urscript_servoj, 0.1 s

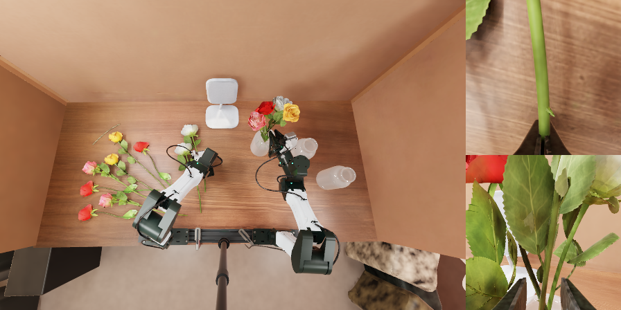R joints -2 85 38 41 -25 5, 435 -206 244, 93 37 -7, 35 -92 -16, 25. L joints -29 108 60 -34 -5 -43, 306 99 19, 16 4 -99, 24 -97 0, 4. Camera 149 -7 998, 24 -4 -97, 1 -100 4
servoj([-0.0406, 1.4878, 0.6587, 0.7229, -0.4298, 0.0955]) # right
rq_move(184) # right
servoj([-0.5086, 1.8936, 1.0420, -0.5975, -0.0876, -0.7425]) # left
rq_move(244) # left

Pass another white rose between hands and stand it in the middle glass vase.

servoj([-0.0906, 1.3141, 0.5457, 0.6585, -0.4977, 0.1011]) # right
rq_move(182) # right
servoj([-0.5082, 1.8434, 1.1181, -0.7213, -0.0909, -0.7447]) # left
rq_move(255) # left
